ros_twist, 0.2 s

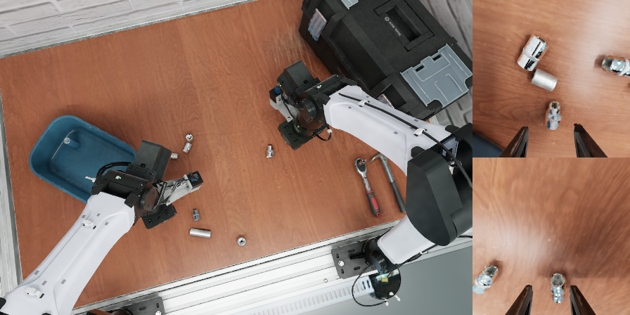R 319 -201 25, 0 5 -100, 34 -94 -5, 39. L 239 159 36, -2 1 -100, -98 -21 1, 41. Camera 153 -1 768, 20 -6 -98, -25 -97 0

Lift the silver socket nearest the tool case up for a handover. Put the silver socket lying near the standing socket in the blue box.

right_twist: {linear: {x: -0.003, y: -0.001, z: -0.010}, angular: {x: 0.00, y: 0.02, z: 0.00}}
right_gripper: {position: 0.040}
left_twist: {linear: {x: -0.009, y: 0.004, z: -0.035}, angular: {x: 0.02, y: 0.01, z: -0.03}}
left_gripper: {position: 0.042}
